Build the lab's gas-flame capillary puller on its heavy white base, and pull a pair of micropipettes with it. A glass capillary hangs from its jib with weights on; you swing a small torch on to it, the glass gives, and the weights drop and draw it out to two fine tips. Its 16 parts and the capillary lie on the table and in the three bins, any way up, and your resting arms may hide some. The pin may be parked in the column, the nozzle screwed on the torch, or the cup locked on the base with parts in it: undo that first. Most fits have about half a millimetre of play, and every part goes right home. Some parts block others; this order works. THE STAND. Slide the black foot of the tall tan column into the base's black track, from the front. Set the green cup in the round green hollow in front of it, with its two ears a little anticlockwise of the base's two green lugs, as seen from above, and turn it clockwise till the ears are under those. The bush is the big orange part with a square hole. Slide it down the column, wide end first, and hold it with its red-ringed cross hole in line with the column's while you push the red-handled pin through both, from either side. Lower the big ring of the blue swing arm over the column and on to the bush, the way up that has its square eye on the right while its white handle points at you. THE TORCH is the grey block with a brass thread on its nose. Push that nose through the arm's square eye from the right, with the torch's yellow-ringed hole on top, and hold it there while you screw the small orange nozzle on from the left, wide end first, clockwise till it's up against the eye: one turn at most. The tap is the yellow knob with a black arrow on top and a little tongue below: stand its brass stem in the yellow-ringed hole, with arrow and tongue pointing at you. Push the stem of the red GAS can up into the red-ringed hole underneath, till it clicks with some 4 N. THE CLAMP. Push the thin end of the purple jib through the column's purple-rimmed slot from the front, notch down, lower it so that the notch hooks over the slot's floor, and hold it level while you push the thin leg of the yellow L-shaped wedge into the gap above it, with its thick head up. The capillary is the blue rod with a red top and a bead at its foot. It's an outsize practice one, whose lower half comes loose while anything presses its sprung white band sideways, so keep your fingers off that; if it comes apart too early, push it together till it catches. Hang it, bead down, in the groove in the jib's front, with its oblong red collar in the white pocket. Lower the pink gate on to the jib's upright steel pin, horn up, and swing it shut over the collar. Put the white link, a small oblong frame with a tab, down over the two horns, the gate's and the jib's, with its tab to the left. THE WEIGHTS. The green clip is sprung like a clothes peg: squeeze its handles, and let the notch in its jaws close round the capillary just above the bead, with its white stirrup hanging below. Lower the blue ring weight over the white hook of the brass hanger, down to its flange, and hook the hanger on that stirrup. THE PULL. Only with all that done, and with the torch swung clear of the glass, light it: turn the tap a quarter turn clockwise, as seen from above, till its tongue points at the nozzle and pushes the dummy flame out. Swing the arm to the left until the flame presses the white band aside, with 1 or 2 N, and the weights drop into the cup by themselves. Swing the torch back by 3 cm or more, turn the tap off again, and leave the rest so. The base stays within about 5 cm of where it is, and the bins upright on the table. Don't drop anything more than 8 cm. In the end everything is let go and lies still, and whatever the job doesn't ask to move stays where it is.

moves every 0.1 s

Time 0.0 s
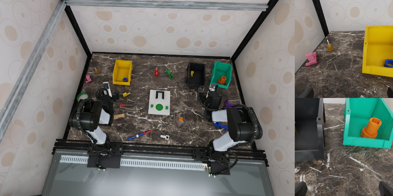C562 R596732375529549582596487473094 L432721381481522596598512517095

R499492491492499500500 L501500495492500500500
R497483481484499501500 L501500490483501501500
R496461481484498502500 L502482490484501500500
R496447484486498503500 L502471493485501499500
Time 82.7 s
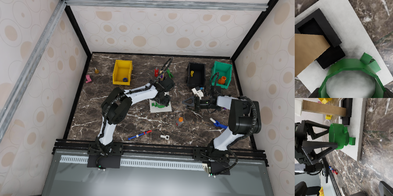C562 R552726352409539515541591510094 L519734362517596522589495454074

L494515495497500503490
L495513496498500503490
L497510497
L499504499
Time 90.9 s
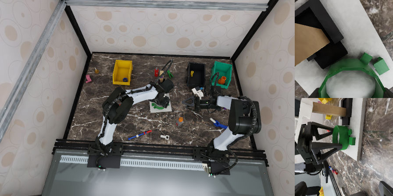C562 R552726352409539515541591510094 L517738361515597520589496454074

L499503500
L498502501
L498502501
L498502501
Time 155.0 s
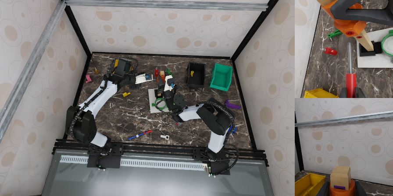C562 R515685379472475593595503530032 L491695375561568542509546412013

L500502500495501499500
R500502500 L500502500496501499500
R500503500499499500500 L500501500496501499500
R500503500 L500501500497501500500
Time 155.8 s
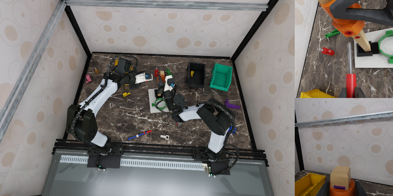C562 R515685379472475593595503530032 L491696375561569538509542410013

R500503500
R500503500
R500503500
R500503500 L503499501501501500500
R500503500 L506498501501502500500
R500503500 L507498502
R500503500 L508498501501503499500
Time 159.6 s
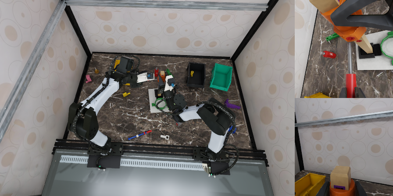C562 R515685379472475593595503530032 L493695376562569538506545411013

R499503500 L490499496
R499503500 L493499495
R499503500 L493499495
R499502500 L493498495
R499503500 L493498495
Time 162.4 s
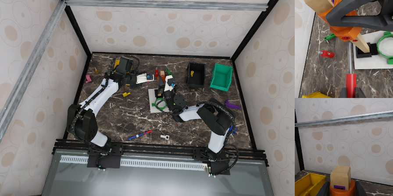C562 R515685379471475593595503530032 L492695374562569537506543410013

R500502500 L503502505
R500502500 L503502505
R500503500 L503502504
R500502500 L502502504
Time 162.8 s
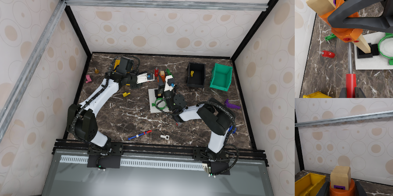C562 R515685379471475593595503530032 L493695375561569538506544410013

R500502500 L501503503
R500502500 L500503502
R499503500 L500502501
R500503500
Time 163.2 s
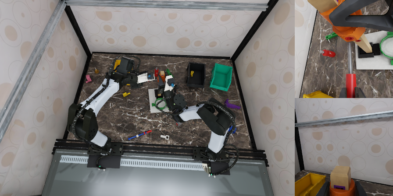C562 R515685379471475593595503530032 L493696376560569539507544411013

R500502500
R499502500
R500503501 L502500500
R500502500 L504500501
R500503500 L505500501
R500503500 L506498502
R500503501 L507497502
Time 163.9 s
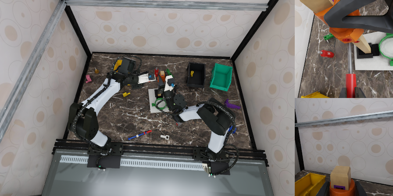C562 R515685379471475593595503530032 L494697375560570538507543410013

R499502500 L507496502
R499502500 L504494503
R500502500 L503493503
R500502500 L501493504
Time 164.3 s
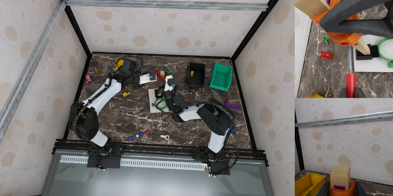C562 R515685379471475593595503530032 L496697375560570538507543410013

R500503501 L501493504
R500502501 L501493503
R500502500 L501493503
R499502500 L501492503
R500502501 L501492503
R500502501 L501493503
R499502500 L501495502
R500502501 L501495501
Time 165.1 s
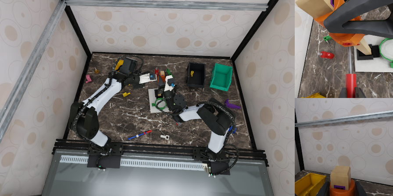C562 R515685379471475593595503530032 L496697376560570538507543410013

R500503501 L501495501
R499502500 L501495501
R500502500 L501495501
R500502500 L501495501
R500502501 L501495501
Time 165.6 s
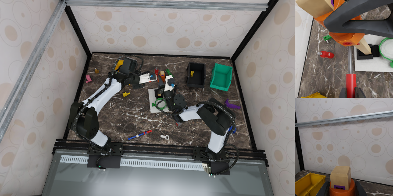C562 R515685379471475593595503530032 L495697376559571538507543410013

R500502500 L502496501
R500502500 L502496501
R500502500 L502496501
R500502500 L502496501
R500502500 L501496501
R500502501 L501496501
R500502500 L501496501
R500502500 L501496501
R500502500 L501496501
R500502501 L498498500
R500502501 L495498500
R499502500 L492499499501501500500
R499502500 L494500498
L491500498
L489501497500500500500
R500502501 L488501496
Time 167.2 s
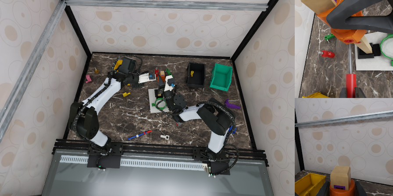C562 R515685379471475593595503530032 L494697376560570539507544410013

R500502501 L490501496
L492501495
L494504493
L493511491496501503500
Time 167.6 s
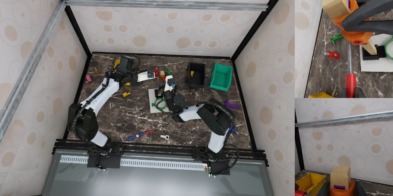C562 R515685379471475593595503530032 L494693378562567542508547412013

L493515491495500504500
L492515490494500504500
L493515491494500504500
L493515491495500503500
L495513492496500503500
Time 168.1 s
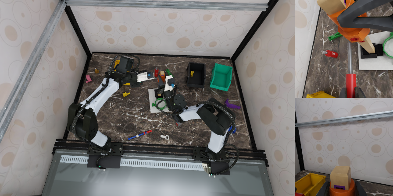C562 R515685379471475593595504530032 L493694377561568540507546411013

L496511494497500502500
L498508496497500502500
L499505498
L499503500
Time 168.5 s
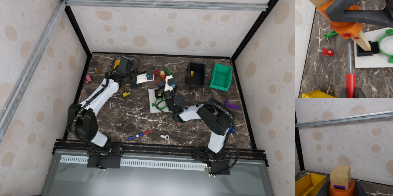C562 R515685379471475593595504530032 L492696375560570538506543410013

L500502501
L500502501
L500502501
L500502501
L500502501
L500502501
L500502501
L500502501
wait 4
L502498502501501497500
L504496502501502494500
L505494501502503492500
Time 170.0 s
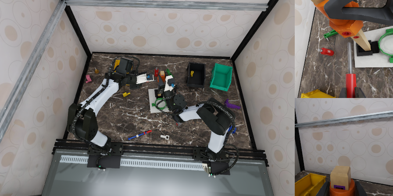C562 R515685379471475593595504530032 L492697375560570538507543410013

L507491501502504490500
L506491500501504490500
L505490499501503491500
L504490499501502493500
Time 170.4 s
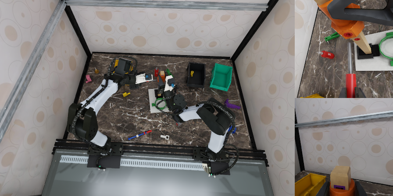C562 R515685379471475592595504530032 L492697376565567537508543410013

L504491498501502494500
L504490498501502495500
L503490499501501495500
L503490499501501496500
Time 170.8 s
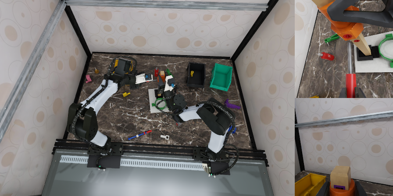C562 R515685379471475592595504530032 L492697376566565537508543410013

L503491499501501496500
L502492498
L501494499
L500496499
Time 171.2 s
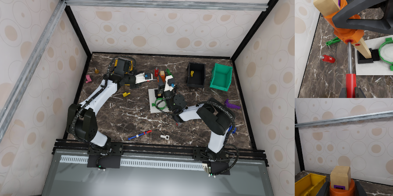C562 R515685379471475592595504530032 L493695375569563537508543410013

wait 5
L499500500
L500500500
hold
hold
hold
hold
L502499500
L505499500
L507499500
L507499502
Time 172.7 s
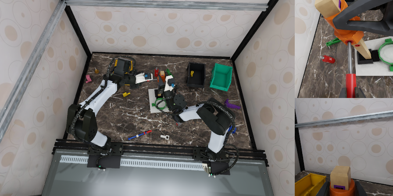C562 R515685379471475593595504530032 L494695375569563536509543410013

L508499502
L508499503
L508499503
L507499503
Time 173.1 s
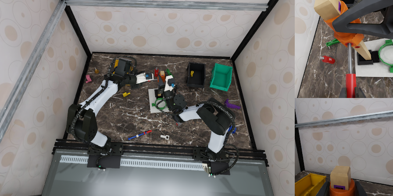C562 R515685379471475593595504530032 L494695375568563537510543410013

L506499502
L506499502
L505499502
L505500502
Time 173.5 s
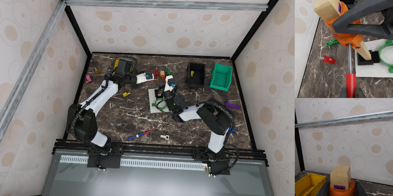C562 R515685379471475593595504530032 L495695375568563538510543410013

L505499502
L504499502
L503500502
L502500501
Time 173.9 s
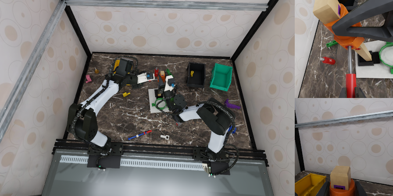C562 R515685379472475593595504530032 L496695375568563537509543410013

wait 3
R501498500501501498500 L500500501
R502496501501501498500
R504494501502502497500 L500499501
R504494501502502498500 L501499501
R503492500503502498500 L501498501
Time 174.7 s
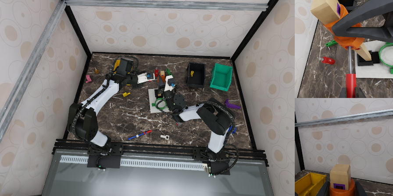C562 R515686380472476593595504530032 L496695375568564537509543410013

R503492499503501498500 L502498500
R503492500503501498500 L503498500
R503492500503501498500 L502498500
R502492499503501498500 L503498500
R500494498502500499500 L503498500
R498496498501500499500 L502498500
R499496498 L502498500
R500496499 L502498500
R501496499 L502498500
R501496499 L502498500
R501496499 L502498500
R501496499 L502498500
R501496499 L502498500
R500496499 L501498500
